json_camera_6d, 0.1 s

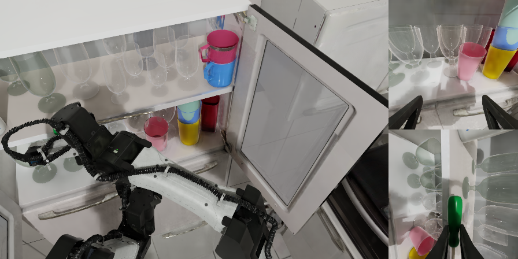R -280 -1 690, -57 -26 78, -16 -89 -42, 17. L -155 122 862, -16 -66 74, 99 -14 9, 87. Camera 866, 0 -61 -79
{"right": {"position": [-0.280, -0.001, 0.690], "rotation": [-0.805, 0.366, -0.468, -0.163, -0.894, -0.418], "gripper": 0.017}, "left": {"position": [-0.155, 0.122, 0.862], "rotation": [-0.041, -0.740, -0.671, 0.987, -0.135, 0.088], "gripper": 0.087}}

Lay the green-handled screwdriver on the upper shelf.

{"right": {"position": [-0.277, -0.008, 0.680], "rotation": [-0.802, 0.361, -0.476, -0.144, -0.890, -0.432], "gripper": 0.011}, "left": {"position": [-0.131, 0.109, 0.886], "rotation": [-0.014, -0.704, -0.710, 0.986, -0.127, 0.107], "gripper": 0.087}}
